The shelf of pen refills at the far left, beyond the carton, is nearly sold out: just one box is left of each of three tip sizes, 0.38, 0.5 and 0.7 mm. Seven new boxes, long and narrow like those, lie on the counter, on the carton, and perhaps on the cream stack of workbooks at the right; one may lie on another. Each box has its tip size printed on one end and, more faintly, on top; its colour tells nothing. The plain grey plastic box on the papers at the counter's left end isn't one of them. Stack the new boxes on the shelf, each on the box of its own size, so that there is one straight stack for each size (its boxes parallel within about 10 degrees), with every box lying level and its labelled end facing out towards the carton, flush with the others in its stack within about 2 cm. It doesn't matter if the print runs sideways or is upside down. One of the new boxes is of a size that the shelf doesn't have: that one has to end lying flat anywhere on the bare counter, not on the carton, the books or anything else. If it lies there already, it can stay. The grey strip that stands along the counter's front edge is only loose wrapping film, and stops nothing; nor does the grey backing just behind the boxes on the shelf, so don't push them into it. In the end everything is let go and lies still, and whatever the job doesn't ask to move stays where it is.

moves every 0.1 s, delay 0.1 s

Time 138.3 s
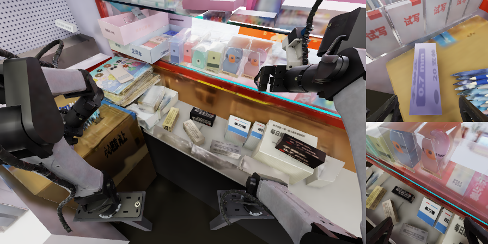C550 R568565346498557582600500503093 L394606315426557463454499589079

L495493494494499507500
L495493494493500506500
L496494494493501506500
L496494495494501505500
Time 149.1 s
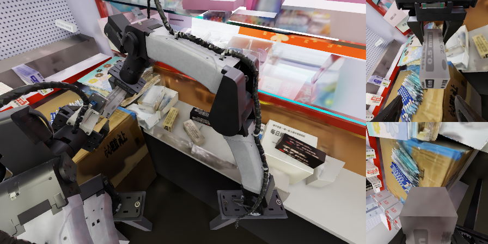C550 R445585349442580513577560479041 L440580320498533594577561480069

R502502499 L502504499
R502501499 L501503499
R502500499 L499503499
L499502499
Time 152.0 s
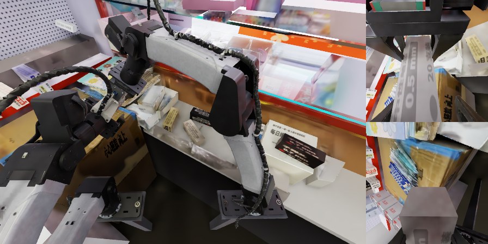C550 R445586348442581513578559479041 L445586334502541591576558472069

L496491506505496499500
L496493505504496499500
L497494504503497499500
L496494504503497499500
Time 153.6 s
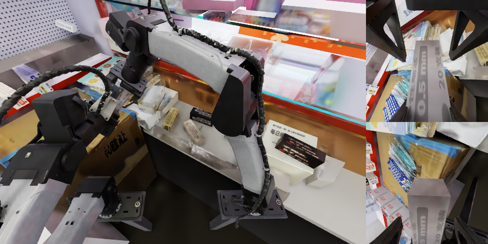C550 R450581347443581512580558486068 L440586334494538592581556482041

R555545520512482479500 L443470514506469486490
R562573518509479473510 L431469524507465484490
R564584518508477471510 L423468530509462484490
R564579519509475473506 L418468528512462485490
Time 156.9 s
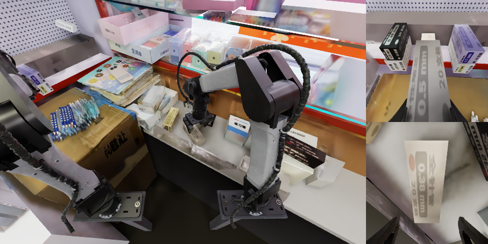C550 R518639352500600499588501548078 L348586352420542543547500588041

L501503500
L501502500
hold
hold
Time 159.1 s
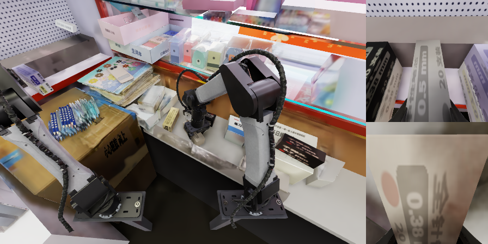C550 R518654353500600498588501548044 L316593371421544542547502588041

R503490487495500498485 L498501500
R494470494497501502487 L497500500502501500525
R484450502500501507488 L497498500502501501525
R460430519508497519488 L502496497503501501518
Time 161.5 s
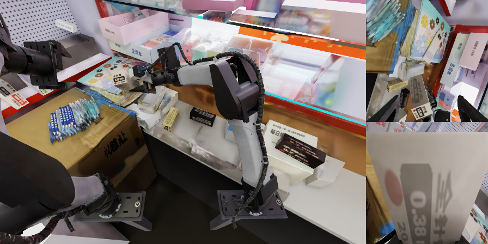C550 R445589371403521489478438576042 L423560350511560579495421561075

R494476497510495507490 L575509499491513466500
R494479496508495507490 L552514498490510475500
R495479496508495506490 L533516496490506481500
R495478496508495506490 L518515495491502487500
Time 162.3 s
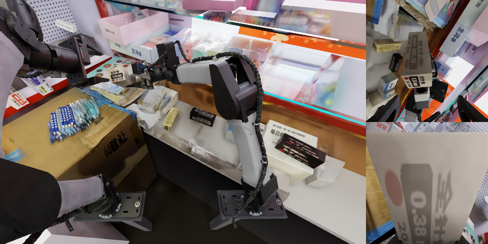C550 R443584371402516486479431570042 L441561352536557574482426565075

R500494500 L508510494495501495500
R501496501 L507509494495501496500
R501497501 L506506494496501497500
L504503495497501498500
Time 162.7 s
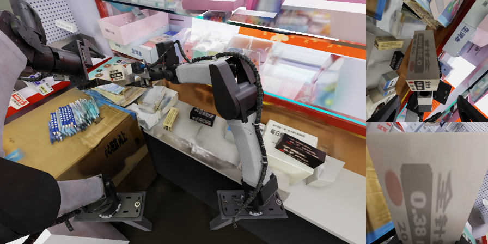C550 R443583370402515486479431569042 L443563352538558572480429568075

R501498500 L502502496
L501501498
hold
hold
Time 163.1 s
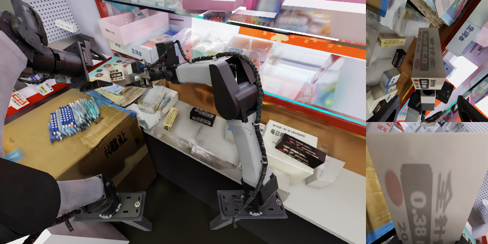C550 R443583370402515486479431569042 L443563351540559570479431569075

hold
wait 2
L497500511504499501500
L494500521507497502500
L497512529506498502500
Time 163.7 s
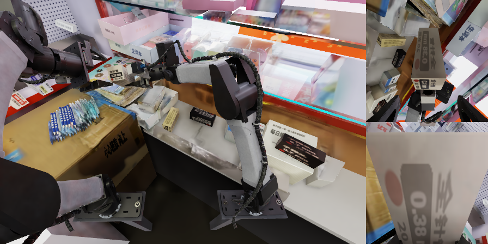C550 R443583370402515486479431569042 L443564352540558571480430568075

L499522533503498501500
L499527531500498501500
L498527528499498501500
L497516521
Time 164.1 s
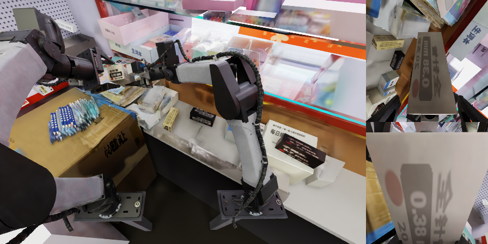C550 R443583370402515486479431569042 L446572359542558570480431570075

R500502501 L496509515501497502500
R500503501 L495503511502497502500
R500502501 L494502509501497502500
R500502500 L495503507
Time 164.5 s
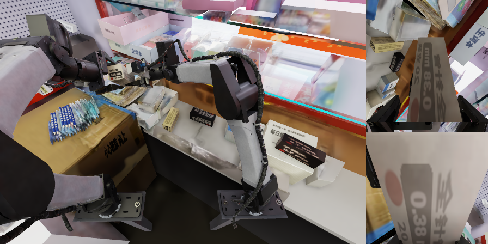C550 R443583370402515486479431569042 L446573361542558570480431569075

R500502500 L495504506
L495503506500498501460
L496503506500498501460
L496503505500498501472
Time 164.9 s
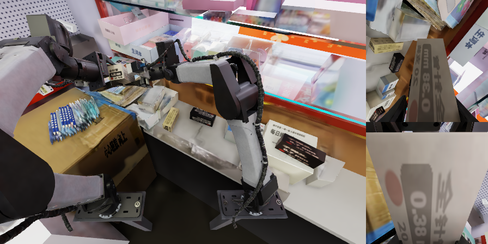C550 R443583370402516486479431569042 L445574362541557571480430569047

L497504503500498501483
R500501500500499501531 L498504502499499501483
R500501498500498500531 L498505501499499500483
R508502500497500499521 L497502497499500502490
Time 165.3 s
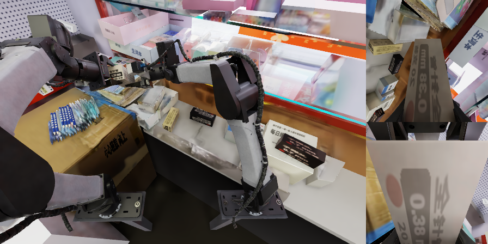C550 R443583370402515486479431569072 L445576363539560570479432570046

R516504503494501497500 L499495493502502503490
R529510515485509493500 L488483494508502511490
R538516526476517490500 L478475496513503519490
R535529534466526486500 L453476501516500530490
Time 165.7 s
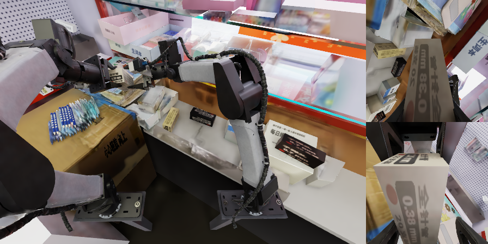C550 R449583373402518490481437576072 L442578362536562570483431570046

R526539537460532483500 L434477506517498537490
R519547532456536482500 L419480508516497544490
R518551527455539482500 L412482510515497548490
R524552522455542482500 L408484507510498550490
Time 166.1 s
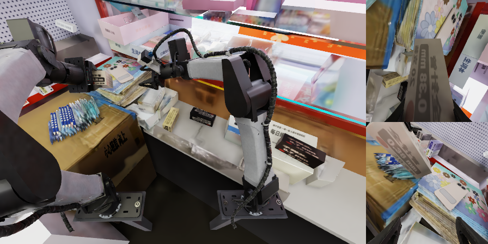C550 R457591384406533514504471596072 L419578363509563577503423563046

R528551516457544482500 L406484503507498551490
R534548509459546482500 L406484495502498552490
R538547504462548483500 L406481490499497552490
R544547498465550483500 L408480482494497552490
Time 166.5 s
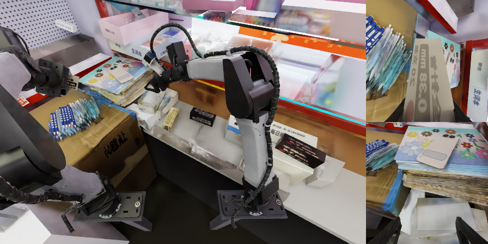C550 R465603388424556533543505590072 L391580361477561576531431565046

R548547494467552482500 L408480476491496551490
R551546489471554482500 L411479469486495550490
R553544485474556482500 L413478464483494548490
R554542481479558483500 L418478458481494544490
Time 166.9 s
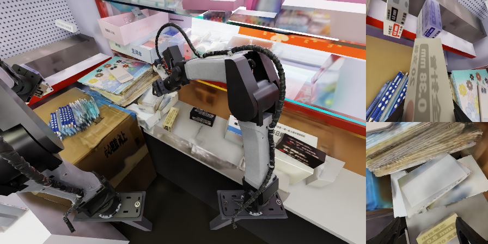C550 R476613386454577544582517554072 L363581351447556564549458577046

R553540480483560484500 L422478454480493541490
R544543480489558485500 L436479456482493533490
R535545481493555486500 L448480462484494527490
R519554483496544486500 L467480476489497520490
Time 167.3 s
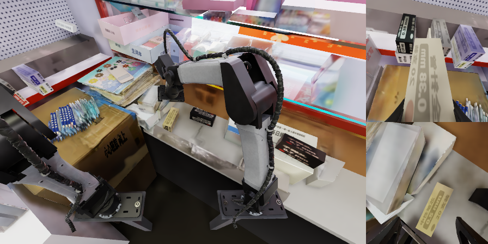C550 R486621380489586549599512502072 L342582337428550547549488587046

R508563485496535486500 L478480486494499515490
R505551490498524488500 L487479494497501512490
R506535494499516490500 L491479498500501510490
R510518498500510492500 L493480498500501509490
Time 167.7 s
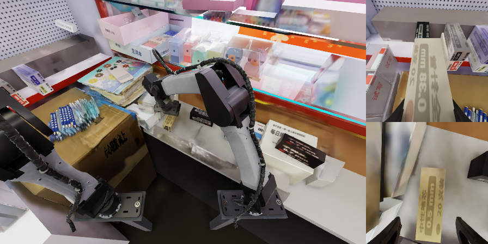C550 R485636375509588546597504475072 L339581334424548543548497588046

R510511502501506493500 L494481499501501508490
R510512500499503493500 L494482499501501507490
R509514498498501493500 L495483499501501507490
R509514498498500492500 L496484499501501506490
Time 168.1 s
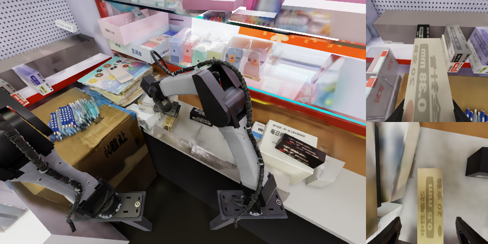C550 R485635376510587548595505470072 L338580333423546543548499588046

R509514498498500492500 L497486499501501505490
R508513498498500493500 L499489500501500503490
R506509498498499495500 L500491501
R503504499499499497500 L501492501
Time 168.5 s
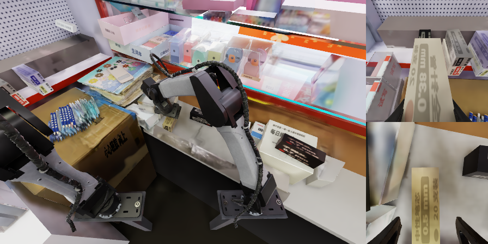C550 R487638376516588546595499469072 L337579333421544543548500587046

L501493501
L501493501
L501493501
L501493501
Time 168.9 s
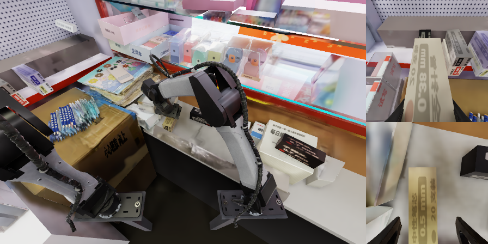C550 R487638376516587546595498469072 L337579333421544543548500587046

L501493501
L501494501
L501497500
hold
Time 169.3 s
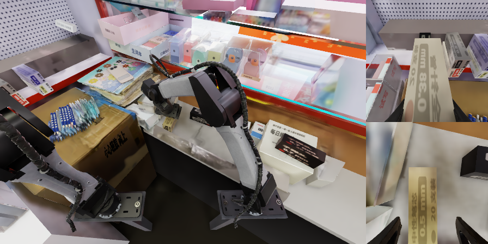C550 R487638376516587546595498470072 L337576333421542544548500587046

L500503500
L501503500
L500503500
L500503499
L500503499
L500503500
L500503500
L500503500
R497501505501500501500 L495504503500501498490
R496502510502500502500 L489506507499502498490
R497510517 L469508516499502497490
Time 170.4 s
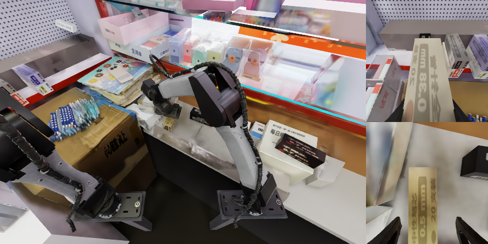C550 R487639377516587546595498470072 L336575333420542544548500587046

R500517521 L451514524498502495490
R503525522 L438517528497502495490
R508529521 L434517528497503495490
R508525519500501501500 L440514525499503498490
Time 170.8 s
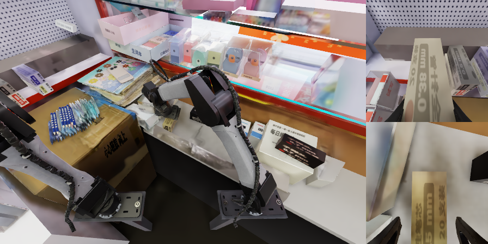C550 R487647381517587547596497471072 L317575342421542544548500588046

R506522515 L445512523500503501490
R503514511 L466522515499503499490
R501507508 L480532509497503497490
R499502507 L493533503497503496490
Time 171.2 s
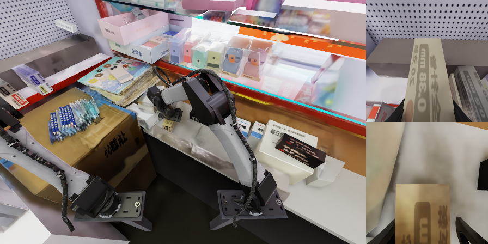C550 R489653384518587546595496470072 L304576348420540544548499588046

R500501505 L496528502497503496490
R501501504 L497523501497503497490
R501501503 L497522501498503497490
R502502502498501501460 L496522501498502497490
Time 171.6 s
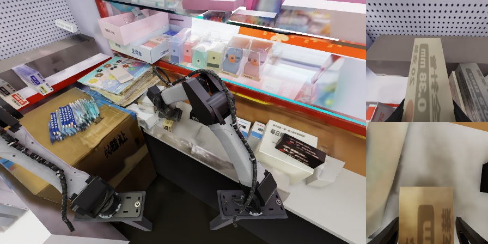C550 R489652384517587547596497471072 L303577348420541545549499587046

R503502501498501501460 L496522500498502497490
R506499497496501500474 L496521500498502498523
R508496492494501498486 L495520501498502498523
R505480487493503501487 L501516498498502499518
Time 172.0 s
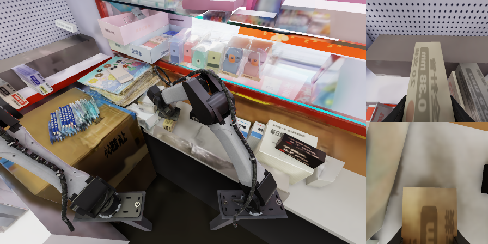C550 R489652385516587546595498470041 L303577348420540545549499587068

R502464483493504504487 L507514496499502499500
R492446472492506511487 L526513487500501496500
R483428463491507518490 L543506478502500494500
R469411459492510530490 L555497481508498490500
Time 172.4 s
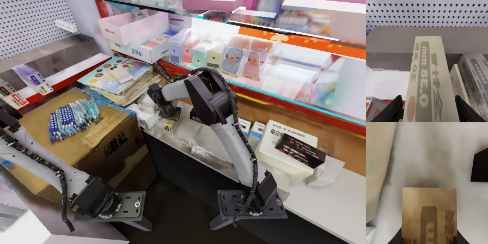C550 R489646378515592536594498467041 L308587345424547544550499587068

R457406452491510538490 L556489490515496487500
R447412455488510545490 L565492504519496480500
R443423459485509549490 L577504513521497472500
R439434472483507551490 L592504516520499466500
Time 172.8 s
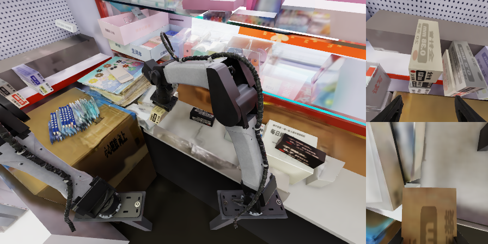C550 R475619369480593530585532458041 L325582343427548549545479587068

R434435484483506554490 L599498513519499464500
R430432493483503554490 L600489503517498464506
R428424498485500554490 L600489497515498463506
R429419496486497549490 L601493491512499462500
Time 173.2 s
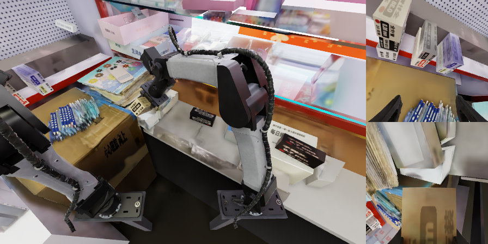C550 R458607365443580517561556444041 L353572347442554561537451579074

R431423491487494544490 L601499487510499461500
R441438483489491534490 L601504482508499459500
R451451477490490526490 L601505478506499459500
R464462477494491518490 L600506474505499458500
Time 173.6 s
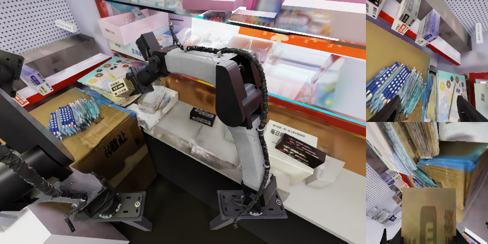C550 R442592364419559508542566438041 L381564345459558570520431569074

R474467481497493514490 L600507472504499457500
R484472488499495511490 L599508472504499455500
R489475494501497509490 L597508473504499453500
R491476495501497508490 L593507480504502453500
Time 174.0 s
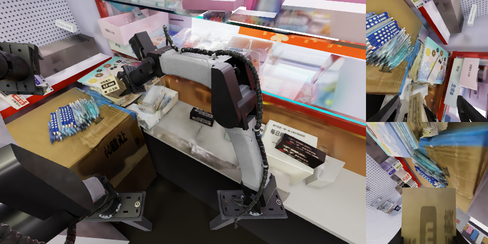C550 R437590361416554503541566436041 L409558339480559578497420560074

R491477495502497508490 L589505486505504454500
R491477495502497508490 L574516498499506459500
R491478495502497507490 L561527507494508464500
R493480496502497506490 L538529509492505473500
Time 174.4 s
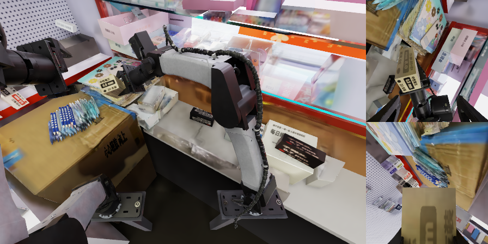C550 R437588361415552502539566436041 L434556337509555583474420555074

R495483496502497505490 L522525508492503481500
R497490497502498503490 L511516503494500489500
R500495498 L507510500496500493500
R501497499 L506509497497500495500
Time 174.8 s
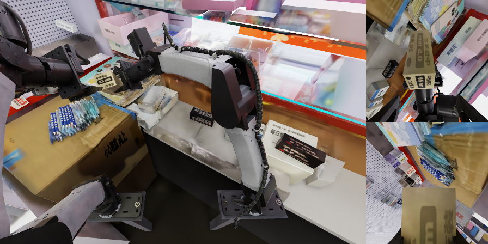C550 R435585360413549501538569438041 L438561341517557580465427559074

R501498499 L506510497496501496500
R501498500 L506511496496501496500
R501498500 L506511496496501496500
R501498500 L506510496496501497500
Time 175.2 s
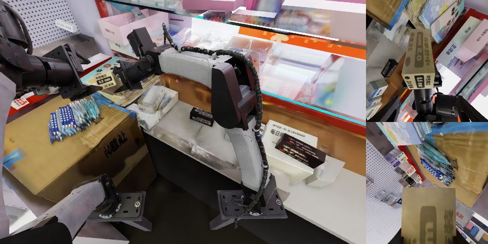C550 R435585360413549501538569438041 L438561341518557580464428559074

R501498500 L505507496497501498500
R501498500 L503504497
R501498500 L501503497
L501503498
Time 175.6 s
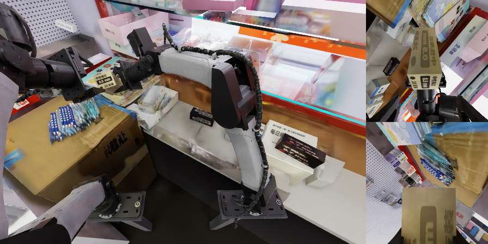C550 R435585360413549501538569438041 L439563340520558579463430561074

R501498500 L500502499
hold
hold
hold
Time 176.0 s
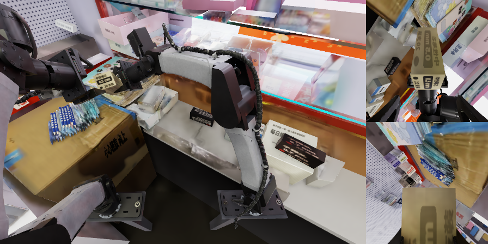C550 R435584360413549501538569438041 L440563340520559578463430562074

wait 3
L496499509504501500500
L493499518507502501500
L493511527506502500500
L491520533504502500500
L494524531502502500500
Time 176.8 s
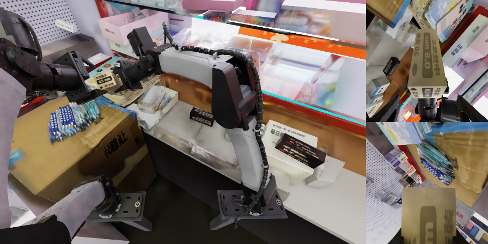C550 R435584360413549501538569438041 L438568345522558578463431562074

L497521527501502499500
L500510520503501500500
L499502514503501501500
L499497510504500501500
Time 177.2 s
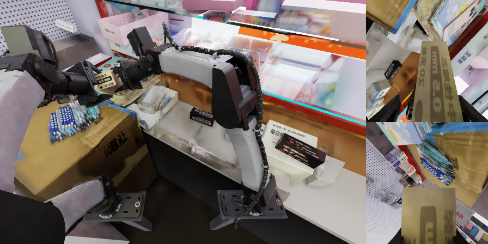C550 R435584360413549501538569439041 L438576350525559577463433564074

L497497507503500501500
L498497506
L498498505
L499499505501500501460
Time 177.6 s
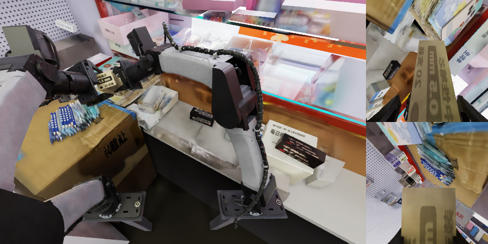C550 R435584360413549501538569439041 L438575350524559577463432563074

L498498505502500501460
L499498504501500501473
L500500502500500500483
R500500499499500500531 L500501501500500500483
